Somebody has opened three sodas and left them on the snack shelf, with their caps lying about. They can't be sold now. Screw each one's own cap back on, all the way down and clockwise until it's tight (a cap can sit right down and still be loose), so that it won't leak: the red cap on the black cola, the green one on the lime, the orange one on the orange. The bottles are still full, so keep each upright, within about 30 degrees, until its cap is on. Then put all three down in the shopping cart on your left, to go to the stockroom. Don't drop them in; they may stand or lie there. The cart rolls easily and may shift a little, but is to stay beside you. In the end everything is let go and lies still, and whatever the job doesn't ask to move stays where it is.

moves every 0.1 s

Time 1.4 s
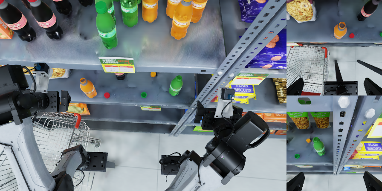C568 R558657307503555584600500497094 L422659312503590544600499496095

R495500502502497500460 L504505496501503500460
R489499505504494501460 L508511492502505501460
R480501507506490501477 L513519489504508501477
R473501508507487502500 L516522489506509502500
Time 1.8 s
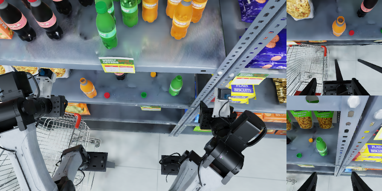C568 R555658308498553584600500503055 L424664309503590544600500493055

R466502507509483503500 L521530501506511501500
R462503507509481504500 L524537514506513500500
R459504505509479504500 L532546529506515499500
R456504504510478504500 L536550541506514499500
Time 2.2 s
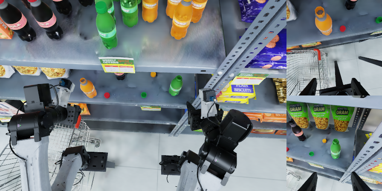C568 R543662310479548585597501524055 L434679309512589544597499475055

R459503501510479505500 L546550546508513498500
R461502500510480505500 L551547549510511498500
R464500498509481505500 L557545546510510497500
R464500497509481505500 L561543544510509497500
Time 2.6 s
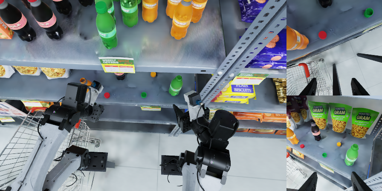C568 R532665310461542582591502542055 L449696316521589540590498457055

R466500495508482505500 L566535545509509497500
R468500493508483505500 L569529547509508497500
R470499492508484505500 L569518552509507496500
R472500491507484505500 L569513554509507496500
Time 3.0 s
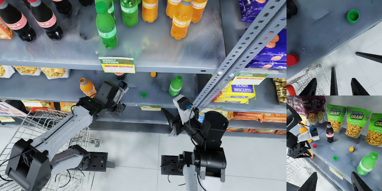C568 R521668308443536574580502560055 L473714325525591533582498442055

R474500491507485504500 L565504556510506495500
R476499491506486504500 L563500554510506495500
R477498491506487504500 L552503545509505495500
R478498491506488504500 L545507538507505497500
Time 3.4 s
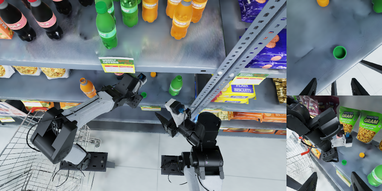C568 R515670306434532567571501570055 L490718338530589535577499436055

R480501490505488504500 L530513526504504499500
R481503489504488504500 L520516518502504500500
R488501492503492503500 L511510511502503500500
R492498494502495503500 L507503508502502500500
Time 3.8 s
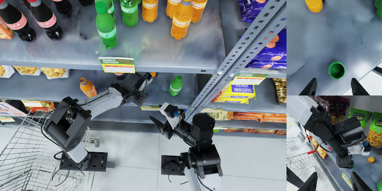C568 R509672303426529560563500578055 L497724342531589534575499434055

R496495497502497502500 L506497507503502499500
R497496497502498502500 L506496507503502499500
R497497497 L506496506503502499500
R497497498 L505497505
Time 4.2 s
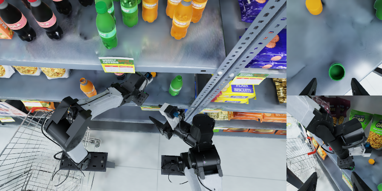C568 R509671303425528560562499578055 L497724343531588535575500434055

R498498498 L504498504
R499499499 L503499503
L502500501
hold
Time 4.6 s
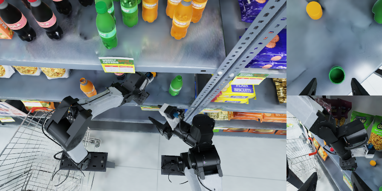C568 R508671303424527559561500579055 L498723344532588536574500433055

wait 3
L502502501
L504504503500499499500
L506507503
L506509502
